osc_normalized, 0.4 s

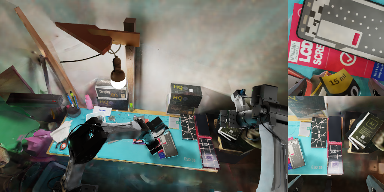R 279 -355 310, 49 -1 -87, 1 -100 2, 95. L 273 -46 29, 19 -27 -94, -81 -59 1, 93. Camera -110 -3 846, 67 4 -74, 10 -99 3

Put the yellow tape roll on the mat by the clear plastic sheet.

[0.000, 0.000, 0.000, 0.000, 0.000, 0.000, -1.00, -0.002, -0.001, 0.000, -0.003, 0.005, -0.001, -0.62]
